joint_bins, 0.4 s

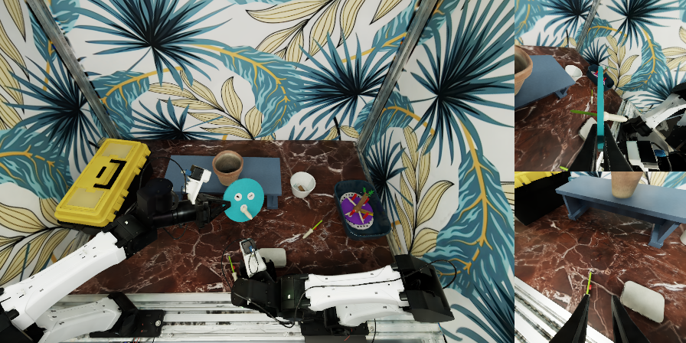R joints 86 66 35 -23 45 46, 139 -45 136, 73 37 -58, 43 -90 -3, 30. L joints -39 64 50 -4 27 -27, 244 14 287, 37 -89 -27, -69 -46 56, 6. Camera -115 -56 882, 62 -2 -78, -1 -100 2

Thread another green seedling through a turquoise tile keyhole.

137 173 137 131 129 158 85 133 133 144 109 134 159 0
